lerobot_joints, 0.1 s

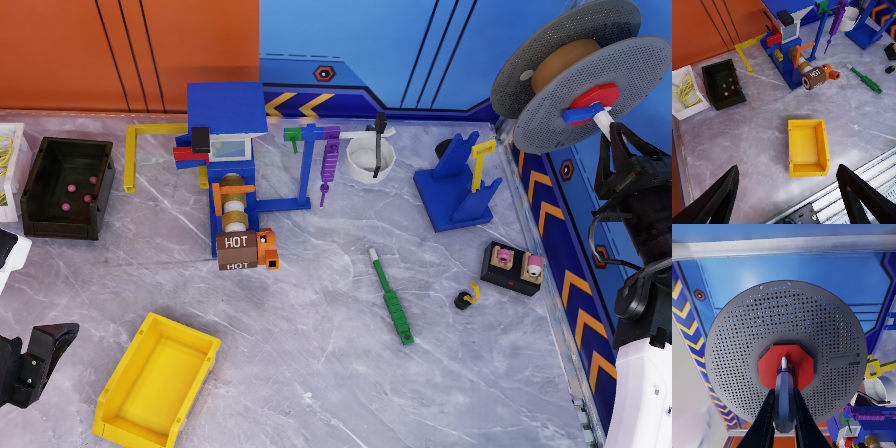R joints -32 68 72 -5 -34 91, 362 -424 435, 100 2 0, -1 3 -100, 16. L joints -20 57 90 -79 4 4, 197 220 340, 62 -29 -73, -43 -90 0, 85. Camera 6 2 847, 50 -16 -85, -9 -99 14
{"right_j1.pos": -32.1, "right_j2.pos": 67.7, "right_j3.pos": 72.1, "right_j4.pos": -4.7, "right_j5.pos": -33.5, "right_j6.pos": 91.3, "right_grip.pos": 17, "left_j1.pos": -20.0, "left_j2.pos": 57.0, "left_j3.pos": 90.3, "left_j4.pos": -79.5, "left_j5.pos": 3.8, "left_j6.pos": 3.6, "left_grip.pos": 91}

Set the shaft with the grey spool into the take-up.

{"right_j1.pos": -28.4, "right_j2.pos": 73.4, "right_j3.pos": 74.1, "right_j4.pos": 0.4, "right_j5.pos": -28.0, "right_j6.pos": 91.6, "right_grip.pos": 1, "left_j1.pos": -20.0, "left_j2.pos": 57.0, "left_j3.pos": 90.3, "left_j4.pos": -79.5, "left_j5.pos": 3.8, "left_j6.pos": 3.6, "left_grip.pos": 91}
